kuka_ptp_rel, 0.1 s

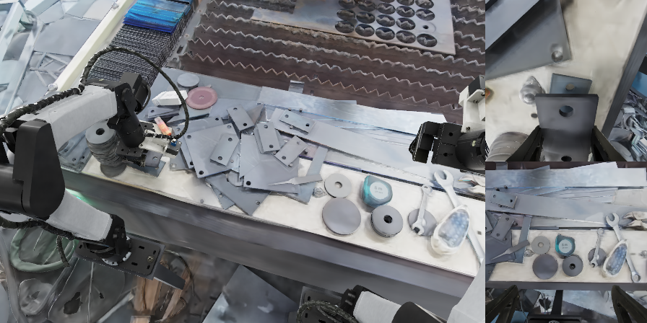R joints -13 78 98 -83 -7 -12, 280 -324 304, 46 1 -89, 1 -100 0, 93. L joints 5 87 54 -58 -1 90, 242 305 60, -1 1 -100, -100 -10 1, 49. Camera -60 -54 753, 45 13 -88, 27 -96 0

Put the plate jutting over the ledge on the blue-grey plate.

L: PTP_REL {A1 0.19, A2 0.74, A3 -0.97, A4 1.76, A5 0.12, A6 0.23}
L: GRIP(30.2)
